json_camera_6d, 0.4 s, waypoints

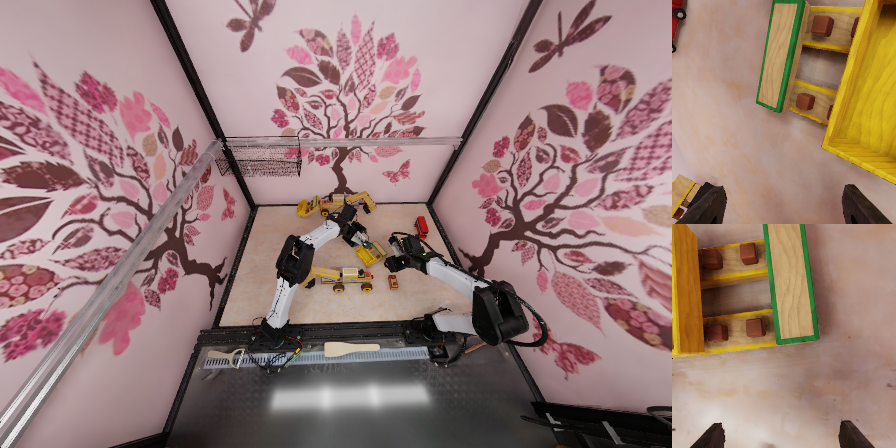R 266 181 897, -27 22 94, 91 -26 32, 63. L 126 69 948, 60 33 73, -57 81 11, 65. Camera 871, 0 -64 -77
{"right": {"position": [0.266, 0.181, 0.897], "rotation": [-0.317, -0.939, 0.129, 0.909, -0.262, 0.325], "gripper": 0.063}, "left": {"position": [0.126, 0.069, 0.948], "rotation": [0.559, 0.480, -0.677, -0.570, 0.814, 0.106], "gripper": 0.065}}

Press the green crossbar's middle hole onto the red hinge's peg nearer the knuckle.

{"right": {"position": [0.257, 0.144, 0.923], "rotation": [-0.365, -0.921, -0.135, 0.862, -0.389, 0.324], "gripper": 0.064}, "left": {"position": [0.126, 0.069, 0.948], "rotation": [0.559, 0.479, -0.677, -0.570, 0.815, 0.106], "gripper": 0.064}}
